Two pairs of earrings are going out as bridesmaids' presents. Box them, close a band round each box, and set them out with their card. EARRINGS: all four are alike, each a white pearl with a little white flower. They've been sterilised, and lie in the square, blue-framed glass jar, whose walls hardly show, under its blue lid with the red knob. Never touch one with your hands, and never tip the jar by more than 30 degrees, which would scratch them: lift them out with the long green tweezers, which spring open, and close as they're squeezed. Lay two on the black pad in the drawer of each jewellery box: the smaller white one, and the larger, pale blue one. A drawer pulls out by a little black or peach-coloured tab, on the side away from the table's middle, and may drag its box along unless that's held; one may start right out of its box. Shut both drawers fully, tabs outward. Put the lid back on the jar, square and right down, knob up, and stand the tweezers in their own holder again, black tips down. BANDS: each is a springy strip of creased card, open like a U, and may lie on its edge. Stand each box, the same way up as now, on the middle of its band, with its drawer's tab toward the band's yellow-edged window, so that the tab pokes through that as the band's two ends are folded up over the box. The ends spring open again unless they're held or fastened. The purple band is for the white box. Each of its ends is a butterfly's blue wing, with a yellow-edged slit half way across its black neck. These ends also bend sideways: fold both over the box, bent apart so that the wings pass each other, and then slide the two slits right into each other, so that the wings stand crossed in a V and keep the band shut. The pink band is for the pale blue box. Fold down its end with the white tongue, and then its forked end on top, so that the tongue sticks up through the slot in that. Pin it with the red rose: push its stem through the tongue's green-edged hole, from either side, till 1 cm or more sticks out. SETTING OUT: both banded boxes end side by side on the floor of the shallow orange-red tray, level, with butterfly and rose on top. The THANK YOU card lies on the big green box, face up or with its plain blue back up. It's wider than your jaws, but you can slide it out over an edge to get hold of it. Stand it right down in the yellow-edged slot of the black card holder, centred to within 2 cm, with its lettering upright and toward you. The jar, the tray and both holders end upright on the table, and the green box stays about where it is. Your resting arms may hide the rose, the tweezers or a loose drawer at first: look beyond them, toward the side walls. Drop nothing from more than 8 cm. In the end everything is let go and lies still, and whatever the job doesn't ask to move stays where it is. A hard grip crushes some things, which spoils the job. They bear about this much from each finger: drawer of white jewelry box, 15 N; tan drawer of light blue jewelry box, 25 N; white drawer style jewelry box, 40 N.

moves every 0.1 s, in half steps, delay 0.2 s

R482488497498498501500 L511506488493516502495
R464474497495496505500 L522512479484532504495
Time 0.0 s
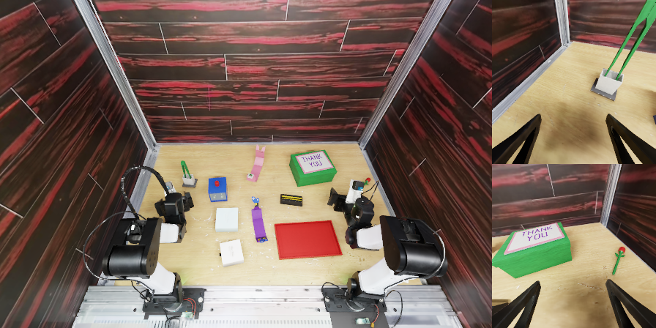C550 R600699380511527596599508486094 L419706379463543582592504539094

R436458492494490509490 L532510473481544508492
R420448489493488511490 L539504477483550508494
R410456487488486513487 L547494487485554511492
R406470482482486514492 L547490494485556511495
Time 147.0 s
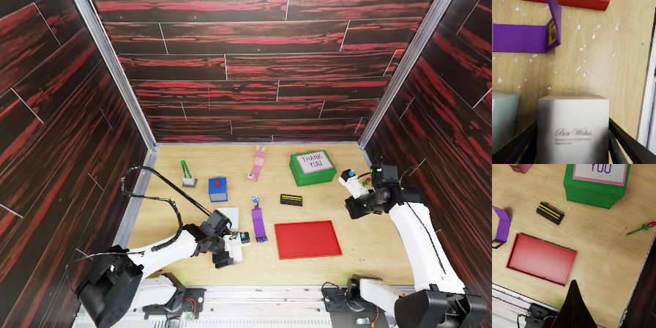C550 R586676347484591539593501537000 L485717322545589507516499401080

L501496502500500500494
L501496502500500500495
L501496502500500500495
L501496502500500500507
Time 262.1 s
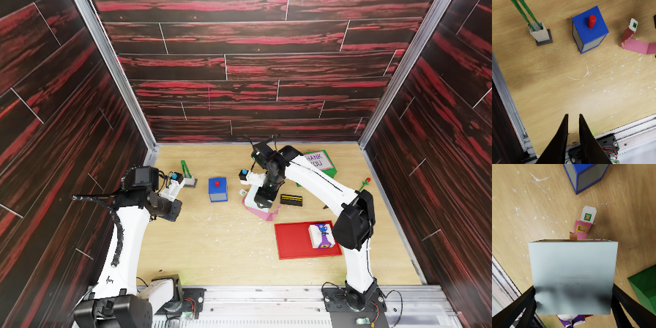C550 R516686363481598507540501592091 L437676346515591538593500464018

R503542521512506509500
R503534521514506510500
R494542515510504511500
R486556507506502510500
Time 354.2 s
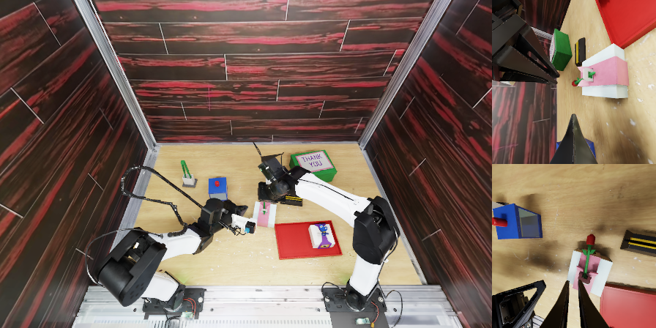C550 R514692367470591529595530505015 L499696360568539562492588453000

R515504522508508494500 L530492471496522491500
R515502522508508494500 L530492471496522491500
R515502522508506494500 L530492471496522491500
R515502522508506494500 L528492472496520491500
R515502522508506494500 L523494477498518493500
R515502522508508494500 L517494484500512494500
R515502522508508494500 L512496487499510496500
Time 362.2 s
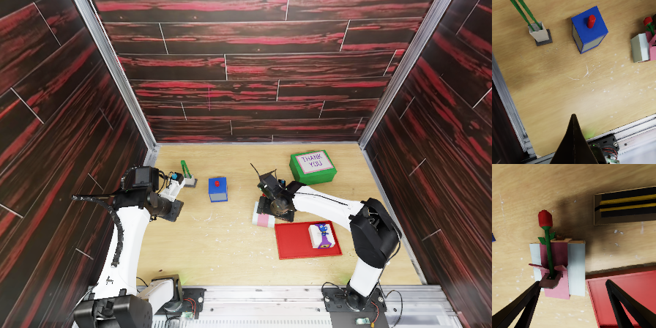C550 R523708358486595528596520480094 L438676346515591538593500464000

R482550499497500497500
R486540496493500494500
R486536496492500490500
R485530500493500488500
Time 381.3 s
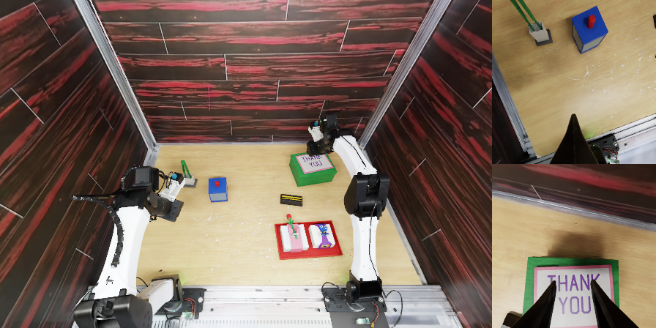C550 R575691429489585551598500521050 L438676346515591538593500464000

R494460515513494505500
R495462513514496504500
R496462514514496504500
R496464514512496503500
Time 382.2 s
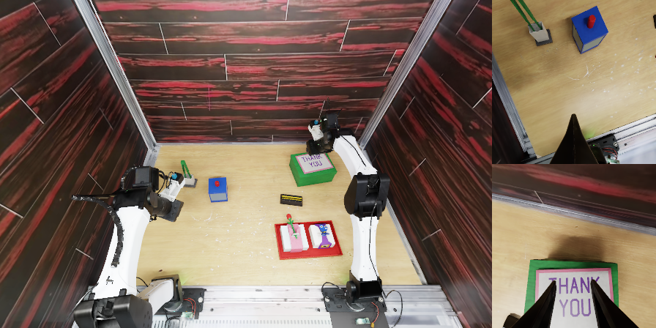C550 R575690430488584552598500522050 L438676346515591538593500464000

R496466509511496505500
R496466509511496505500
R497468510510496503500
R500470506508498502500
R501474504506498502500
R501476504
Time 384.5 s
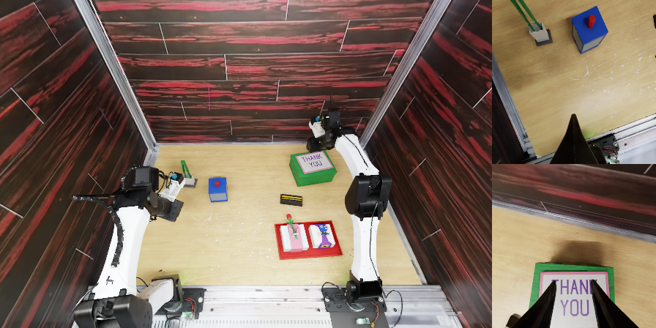C550 R575684432486580558597500524050 L438676346515591538593500464000

R495606517488502499500
R495612511488502499500
R496604507488502499500
R497596505490502499500
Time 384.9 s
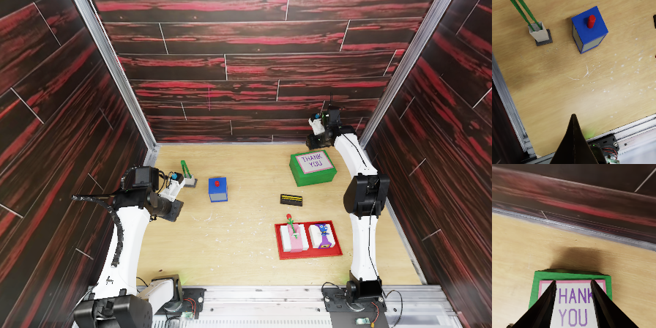C550 R574687436486579560597500524050 L438676346515591538593500464000

R495582505492502498500
R496584501490502499500
R496580499490502499500
R496574501492500498500
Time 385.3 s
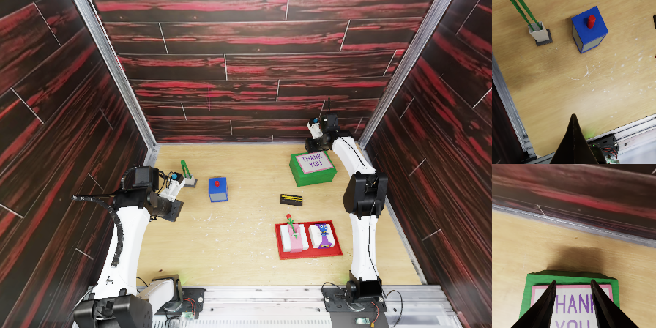C550 R574693436486580559597500524050 L438676346515591538593500464000

R496570499492500498500
R496564499492502500500
R496554499492502500500
R496552499492502500500
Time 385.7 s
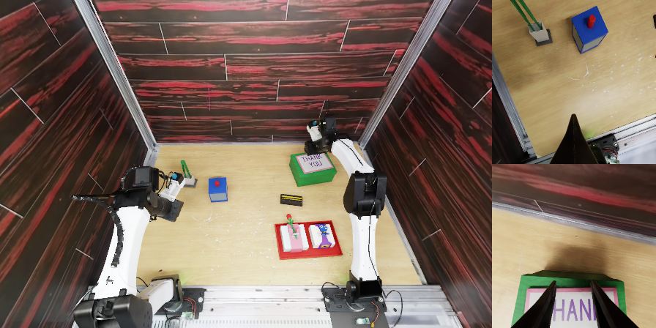C550 R574695436486579559597500524050 L438676346515591538593500464000

R495552497490500497500
R497552497490500497500
R497552497490502499500
R497552497490502499500
R495552497490502499500
R497552497490502499500
R497552497490500499500
R495552497490500497500
R497552497490502499500
R500500500500500500500
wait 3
R500508500
R498512499
R499516498
R499522498
R499526496
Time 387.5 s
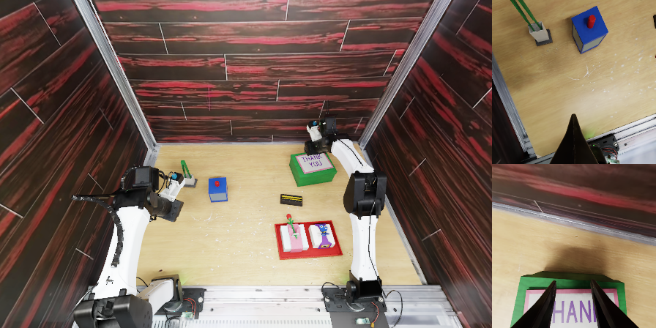C550 R574695436486579560597500524050 L438676346515591538593500464000

R499528496
R497528495
R497526495
R497522495
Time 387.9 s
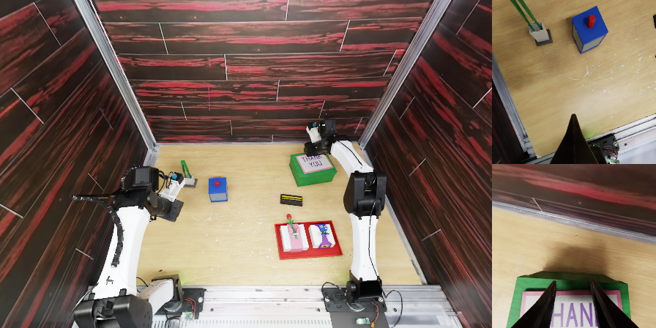C550 R575698436486579559597500524050 L438676346515591538593500464000

R497522497
R497522495
R497526495
R497530489
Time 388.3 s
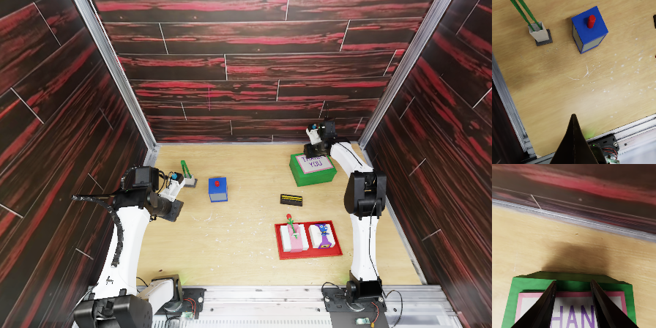C550 R575699436486579560597500524050 L438676346515591538593500464000

R498532485
R500532477
R502534469492500500500
R505534464492500500500
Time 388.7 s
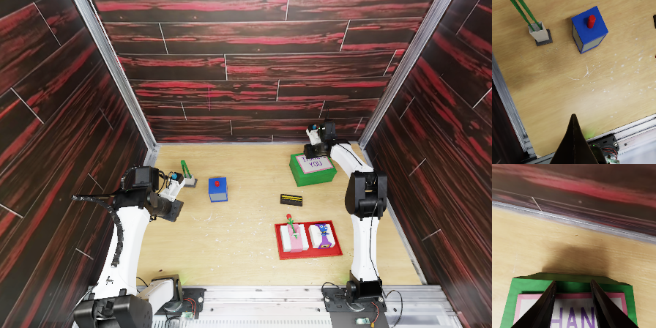C550 R574699435485577562597499524050 L438676346515591538593500464000

R506534462490500499500
R508536463490500499500
R508538463490500499500
R508540461490500499500
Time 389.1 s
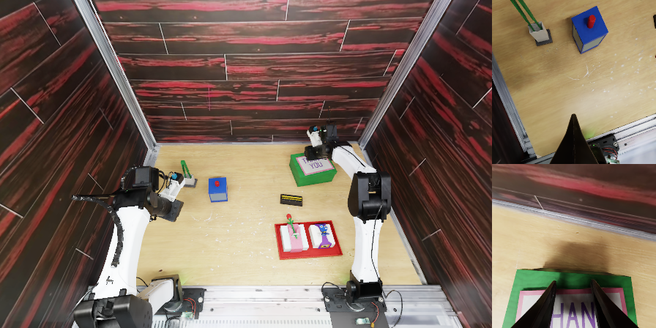C550 R575698432485577563597499524050 L438676346515591538593500464000

R509542459488502497500
R508542461488502497500
R510542461488502497500
R510542461490502497500
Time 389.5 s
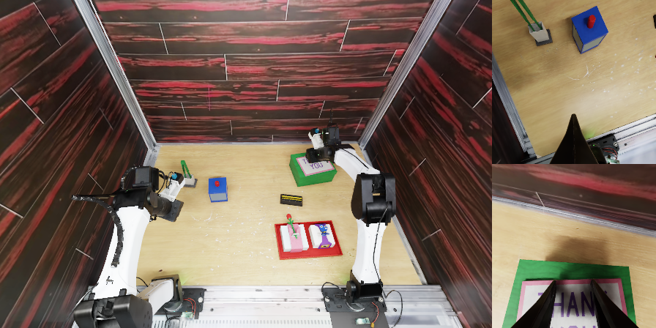C550 R576698428485576563597500524050 L438676346515591538593500464000

R513542460488502497500
R513542460488502497500
R513542460488502497500
R511542457488500497500
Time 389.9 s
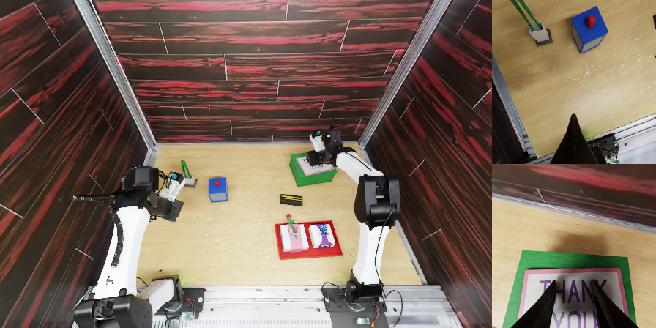C550 R576698425485576563597500524050 L438676346515591538593500464000

R511544457488500499500
R509542467488502499500
R507542475488502499500
R505542481488502499500
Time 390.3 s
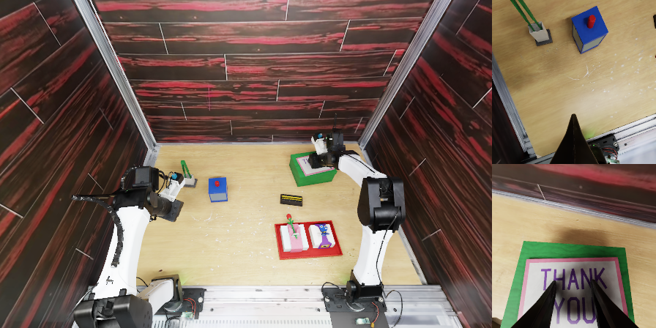C550 R578698421485576563597499524050 L438676346515591538593500464000

R505542481488502499500
R505542481488502499500
R505542481488502499500
R503542480488500499500
R505542481488502499500
R505542481488502497500
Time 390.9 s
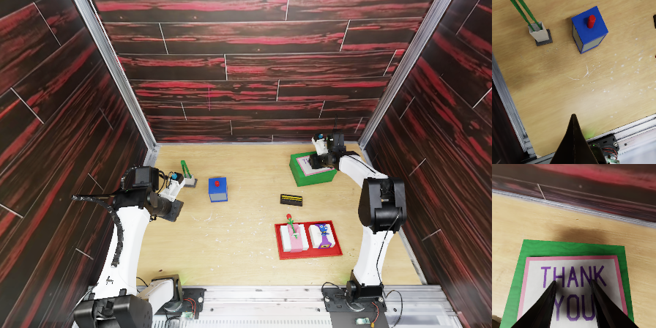C550 R578698421484576563597500524050 L438676346515591538593500464000

R505540481486502496500
R503542480486502496500
R503542480486502498500
R503542480486502498500
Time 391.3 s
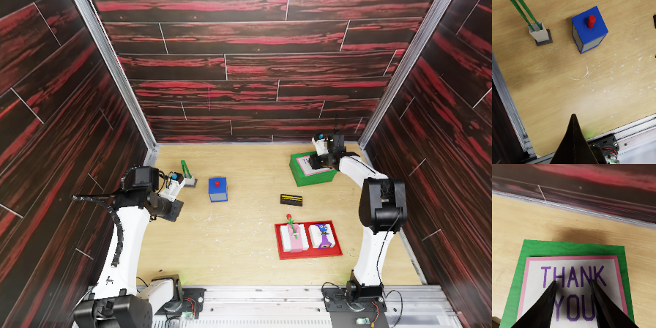C550 R578698421484575564597499524050 L438676346515591538593500464000

R500500500500500500500
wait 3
R501484498
R501466496496500499500
R501450488
R505436483
R506438470500500500500
R508446463498500499500
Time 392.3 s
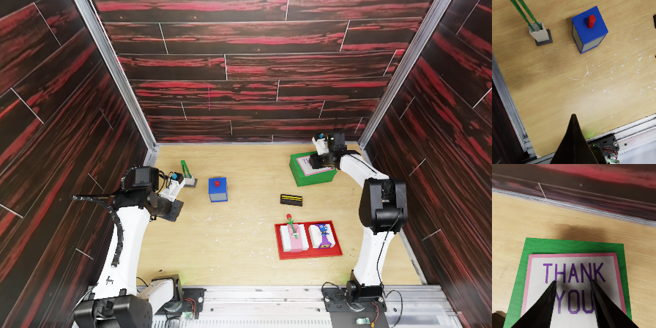C550 R578694418485578561597500524050 L438676346515591538593500464000

R508450461
R506458460
R504478470
R499492481
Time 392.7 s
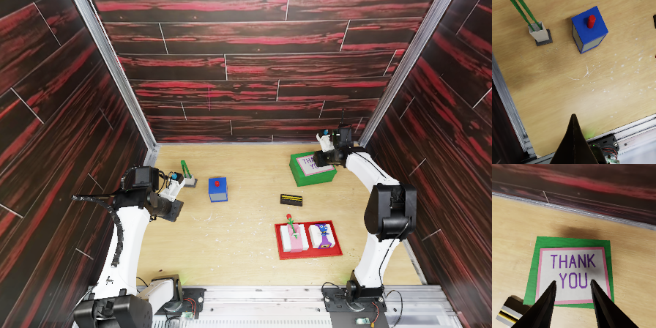C550 R580685413485577562597500524050 L438676346515591538593500464000

R497498497502498501500
R496494507506498502500
R496492509506498502500
R497486512508498502500
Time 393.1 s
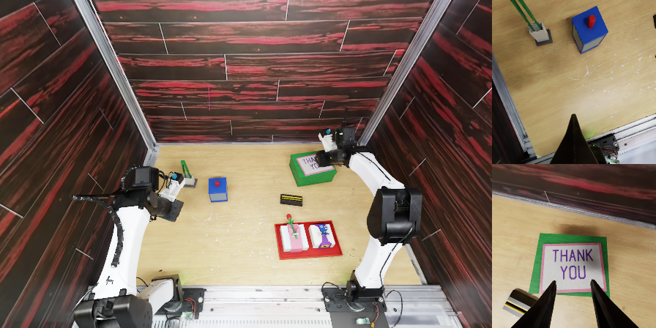C550 R580685411485578561597500524050 L438676346515591538593500464000

R497486512508498502500
R497486512508498500500
R497488510508498500500
R496488509506498500500
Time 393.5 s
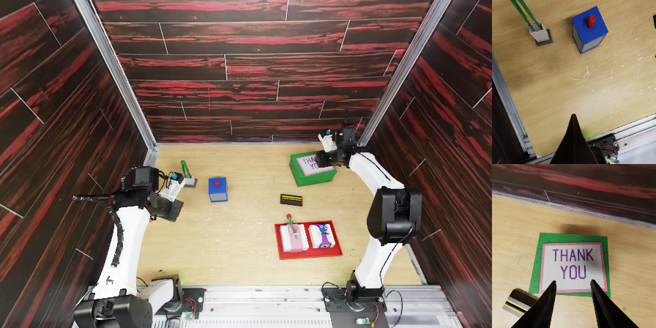C550 R580685412485577562597500524050 L438676346515591538593500464000

R496490509506500502500
R496488507
R496488507
R496488507
R496488509
R496488509
R496488507
R496490507
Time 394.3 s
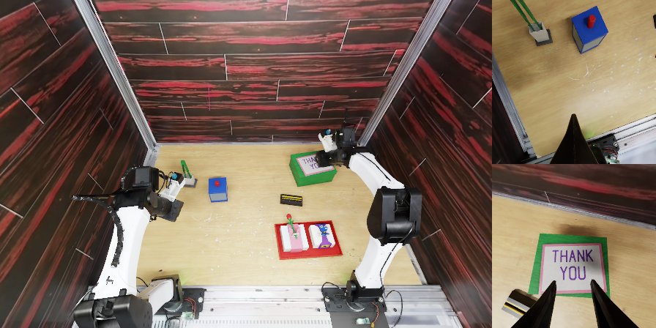C550 R580685412485577562597500524050 L438676346515591538593500464000

R496490507
R496490507
R497490505
R497490505
R497490505
R497492505
R497492505
R497492505
R497492505
R497492503
R497492503
R497492503
R497494503
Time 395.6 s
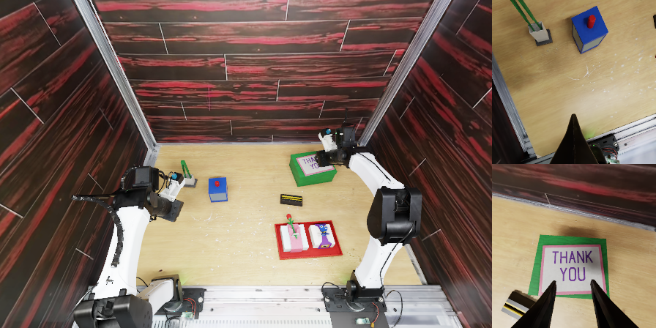C550 R580684413485576563597499524050 L438676346515591538593500464000

R497494503
R497494503
R497494503
R497494503
R498494501
R498494501
R498494501
R498496501
R498496501
R498496501
R498496499
R498496499
R498496499
R498490501496500499500
R498478501488500497500
R498464499480502497500
R501476498478502496500
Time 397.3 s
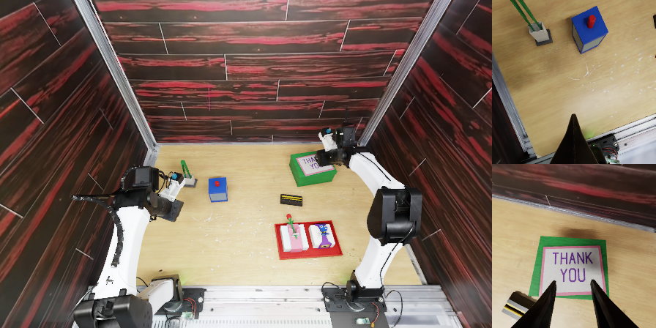C550 R580678414485575564597499524050 L438676346515591538593500464000

R503522488474502495500
R506560479470502496500
R505568483472502495500
R504556491478502496500
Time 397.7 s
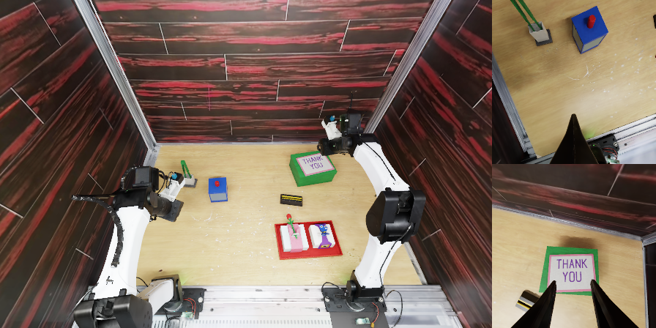C550 R580671414485576563597500524050 L438676346515591538593500464000

R505542497485502496500
R504536501488502497500
R504534501491502496500
R503534503491502496500
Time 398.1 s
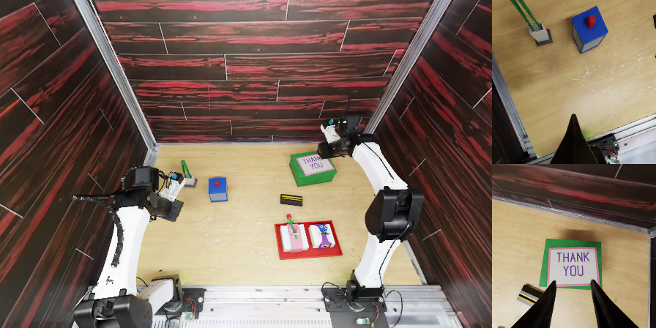C550 R580674413485579559597501524050 L438676346515591538593500464000

R503534503491502496500
R503534503491502496500
R503534503491502496500
R503534503490502497500
R501530502490502497500
R500522500492500498500
R500510500
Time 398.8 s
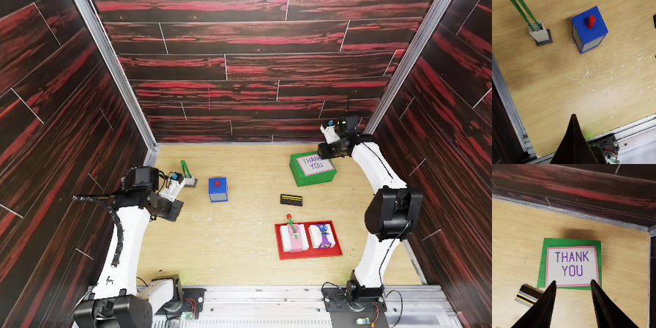C550 R580677413486581558597500523050 L438676346515591538593500464000

R500504500
R500504500
R500506500
R500506500
R500506500
R500506500
R500506500
R500506500
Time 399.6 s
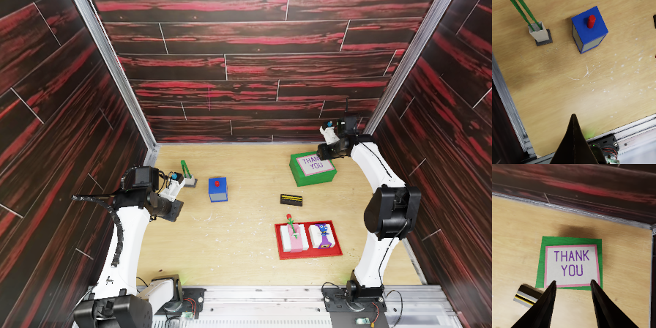C550 R580677413486581557597500523050 L438676346515591538593500464000

R498508499
R498506499
hold
hold
